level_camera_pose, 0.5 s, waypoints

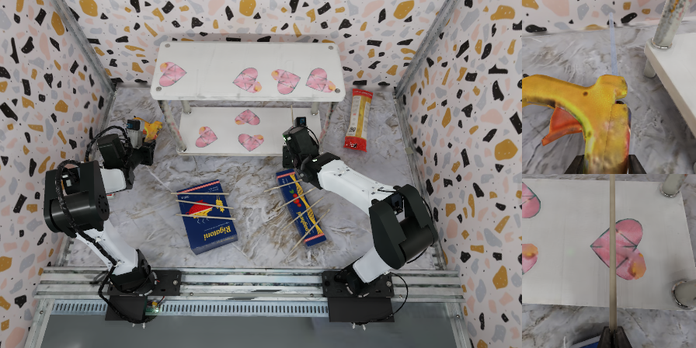R 121 821 511, -4 71 70, 100 1 4, 4. L -365 871 571, 19 47 86, 98 -3 -20, 33. Camera 946, 1 89 46, 100 -1 0
R530705378496571570600501504004 L409718393519547586598497480033

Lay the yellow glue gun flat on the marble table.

R532711382499572570600499502000 L408731394514547587599499485000
